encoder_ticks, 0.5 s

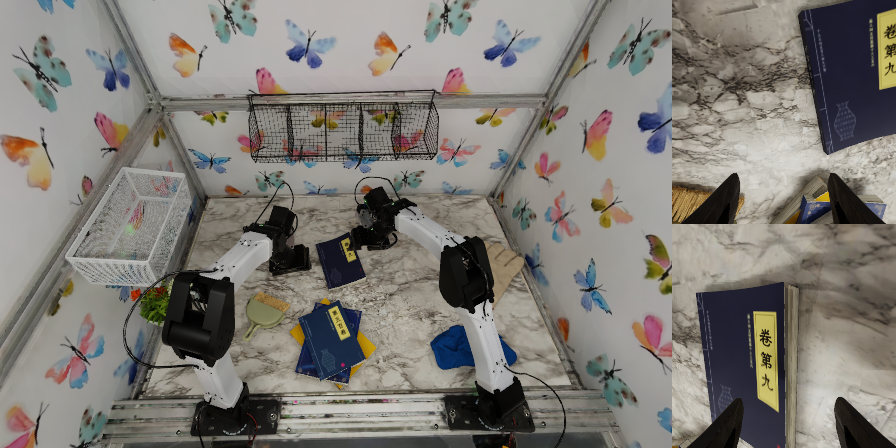R joints 29 137 119 -52 -16 17, 463 -24 59, 16 40 -90, 24 -90 -36, 65. L joints -16 102 75 -45 12 -20, 368 169 93, 24 -26 -94, 1 -96 27, 64. Camera -122 64 878, 64 -1 -77, -2 -100 0
2378,3608,3398,1453,1867,2239,65,1869,3206,2900,1533,2180,1820,64

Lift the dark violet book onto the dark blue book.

2388,3618,3399,1460,1851,2257,65,1815,3390,3052,1599,2195,1600,65
